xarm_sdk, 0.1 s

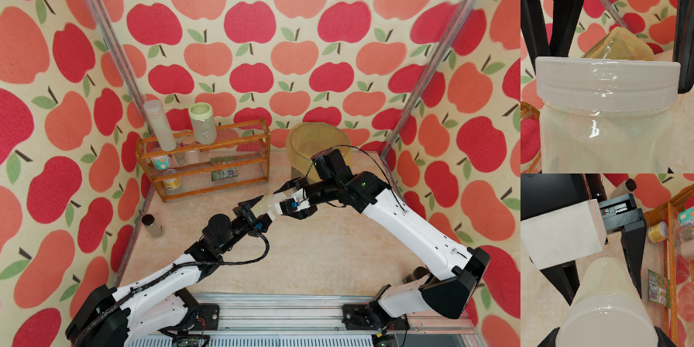R 243 7 312, 14 78 -61, 74 32 59, 62. L 262 55 260, 70 -71 -3, -55 -51 -66, 63. Camera -134 72 883, 65 0 -76, 0 -100 0
right.set_servo_cartesian([243.1, 7.4, 312.2, 136.2, -32.2, 140.6])
right.set_gripper_position(553)
left.set_servo_cartesian([261.9, 55.0, 260.1, -92.8, -48.6, -133.5])
left.set_gripper_position(557)

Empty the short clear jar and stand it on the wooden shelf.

right.set_servo_cartesian([243.0, 8.3, 307.8, 138.2, -36.6, 135.9])
right.set_gripper_position(424)
left.set_servo_cartesian([259.2, 51.3, 261.0, -92.6, -47.9, -135.2])
left.set_gripper_position(412)
